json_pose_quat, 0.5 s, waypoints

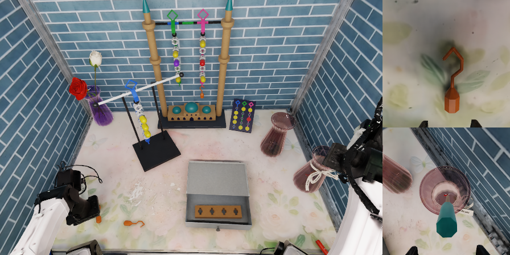R 226 -454 322, 55 -33 -77, -55 -84 -3, 50. L 159 360 65, 13 6 -99, 40 -92 0, 36. Camera -89 -39 847, 65 3 -76, 1 -100 -3
{"right": {"position": [0.226, -0.454, 0.322], "rotation": [0.085, 0.899, -0.273, 0.331], "gripper": 0.050}, "left": {"position": [0.159, 0.360, 0.065], "rotation": [0.015, -0.976, -0.203, -0.071], "gripper": 0.036}}

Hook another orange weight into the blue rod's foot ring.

{"right": {"gripper": 0.051}, "left": {"position": [0.158, 0.356, 0.017], "rotation": [0.013, -0.978, -0.199, -0.053]}}
